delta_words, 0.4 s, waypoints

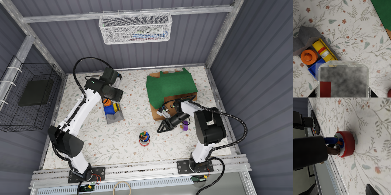R 70 887 291, -76 50 -41, 39 86 34, 61. L -182 754 455, 12 93 36, 94 0 -33, 53. Camera 962, -1 86 51, 100 1 0

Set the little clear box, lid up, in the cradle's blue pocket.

R right 0 tipaway 0 close 1 L left 69 up 12 near 2 tipaway 3 ccw 23 close 4
